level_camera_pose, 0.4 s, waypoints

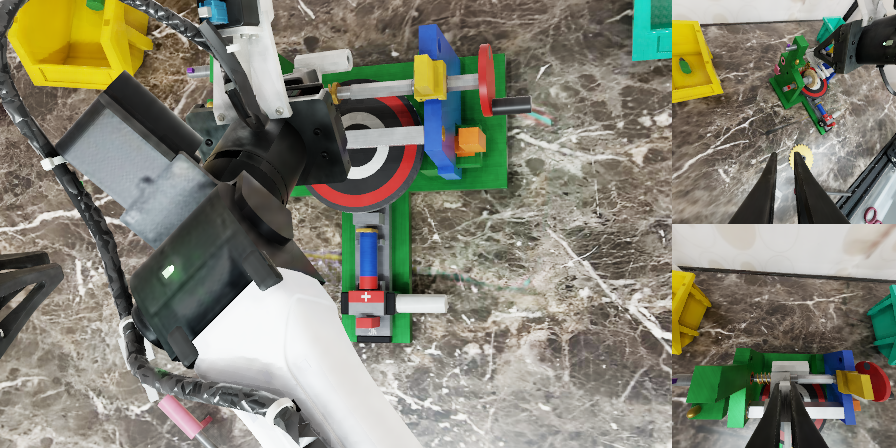R -207 537 149, 0 74 67, 100 -3 3, 10. L -406 490 7, 52 71 48, 83 -27 -49, 18. Camera 692, -31 95 8, 95 32 0
R448634287500574567600497503010 L399623252552571548583473451018

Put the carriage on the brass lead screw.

R447635290500570571600500500000
